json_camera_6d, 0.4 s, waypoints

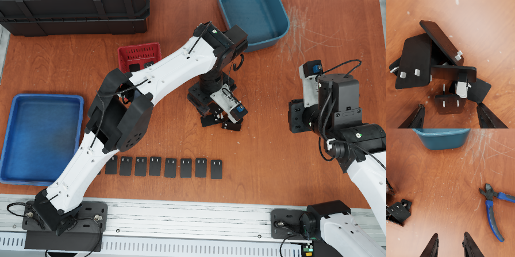R 246 -56 770, -11 -33 94, 99 -15 6, 31. L 51 -60 883, 10 50 86, -76 60 -26, 61. Camera 855, 2 -26 -96
{"right": {"position": [0.246, -0.056, 0.770], "rotation": [-0.124, -0.930, -0.347, 0.986, -0.154, 0.061], "gripper": 0.031}, "left": {"position": [0.051, -0.060, 0.883], "rotation": [0.647, 0.624, -0.438, -0.756, 0.600, -0.262], "gripper": 0.061}}

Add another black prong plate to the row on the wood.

{"right": {"position": [0.246, -0.057, 0.769], "rotation": [-0.127, -0.929, -0.347, 0.986, -0.157, 0.061], "gripper": 0.030}, "left": {"position": [0.054, -0.057, 0.887], "rotation": [0.630, 0.641, -0.439, -0.768, 0.597, -0.231], "gripper": 0.062}}
